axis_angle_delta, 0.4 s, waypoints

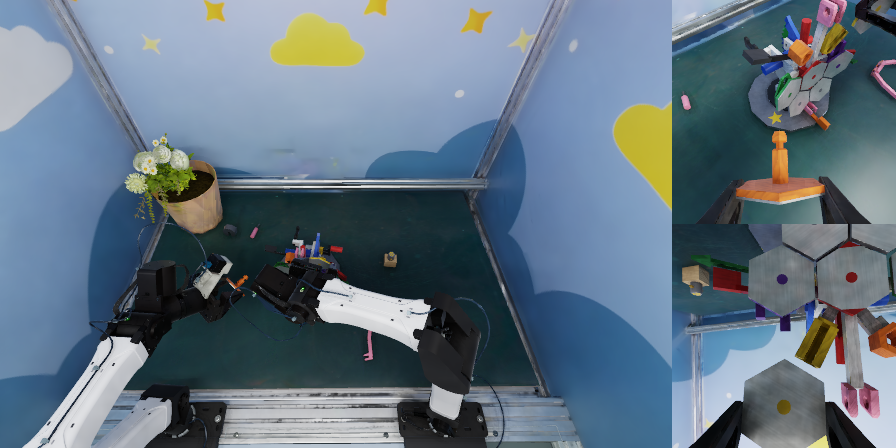R 300 -15 217, 86 -19 -48, 25 96 8, 54. L 254 197 184, 60 -58 -55, -69 -72 0, 53. Camera -122 -54 889, 63 0 -77, 0 -100 0

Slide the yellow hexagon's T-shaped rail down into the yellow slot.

right position: 0.4 0.0 -0.3; rotation: -0.83 -0.55 -0.07 3.0; gripper: 1.3
left position: 0.0 0.0 0.0; rotation: -0.05 0.60 0.80 0.1; gripper: 1.2
